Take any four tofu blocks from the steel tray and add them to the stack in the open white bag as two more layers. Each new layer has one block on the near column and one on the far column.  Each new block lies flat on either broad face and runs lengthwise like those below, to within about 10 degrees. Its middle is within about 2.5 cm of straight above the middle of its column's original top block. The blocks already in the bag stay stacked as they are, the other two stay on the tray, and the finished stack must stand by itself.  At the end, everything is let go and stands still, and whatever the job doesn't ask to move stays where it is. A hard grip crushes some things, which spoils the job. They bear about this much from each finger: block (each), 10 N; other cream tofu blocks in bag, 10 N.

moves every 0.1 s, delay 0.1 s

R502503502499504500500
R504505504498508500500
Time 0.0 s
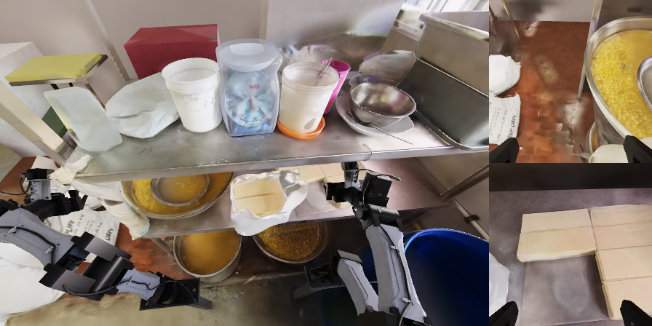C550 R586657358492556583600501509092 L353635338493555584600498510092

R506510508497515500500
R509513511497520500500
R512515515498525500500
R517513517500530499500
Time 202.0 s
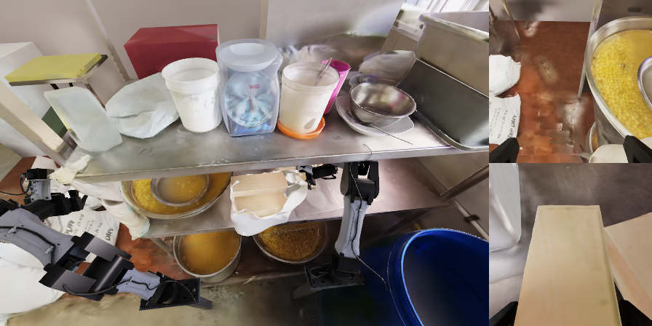C550 R561702395418556510511498599087 L353635338493555583600498510092

R500501499497501501495
R500501498497501501495
R500500497497501501495
R500500497497501501495
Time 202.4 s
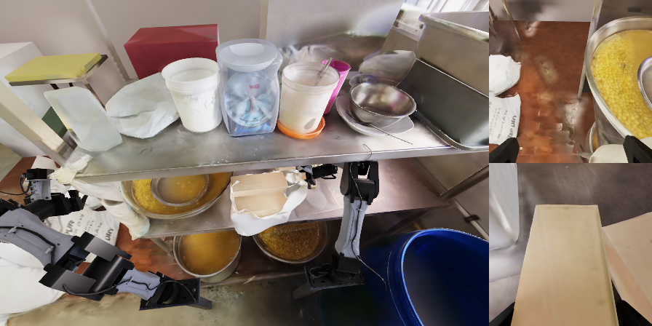C550 R561702395418556510511497599082 L353635338493555583600498510092

R500501497497501501495
R500501498497502501508
R500501498497502501500
R500501498497502501500
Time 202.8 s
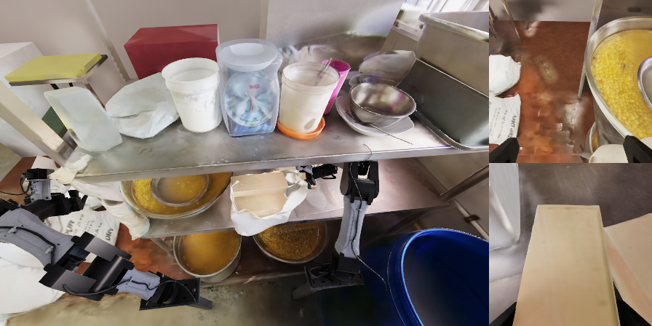C550 R561702395418556510510497599080 L353635338493555583600498510092

R500501498497502501500
R500501498497502501500
R500501498497502501500
R500501498497502501500
R500501498497502501500
R500501498497502501500
R500501498497502501500
R500501498497502501500
R500501498497502501500
R500501498497502501500
R500499498497502501514
R500498497497501501508
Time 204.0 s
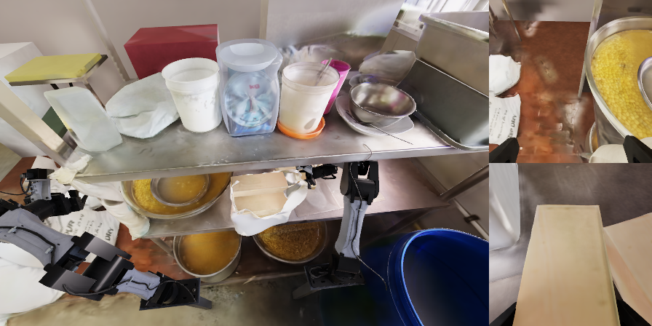C550 R560702395417556510512499599084 L353635338493555583600498510092

R501499497
R501499497
R501499497
R501499497
R501499497501499500495
R501499497501499500495
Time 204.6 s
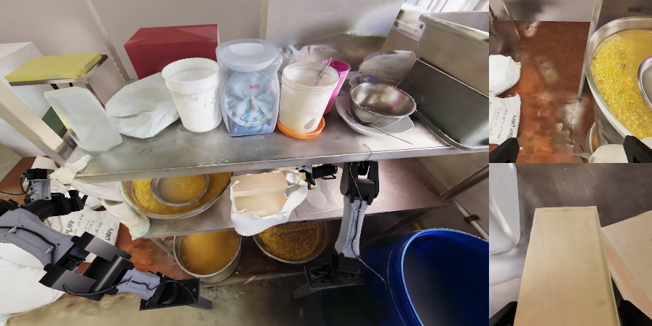C550 R560702395417555510513501599087 L353635338493555583600498510092

R500499496500499500495
R499499496500499500495
R499499496499499500495
R500499496499499500495
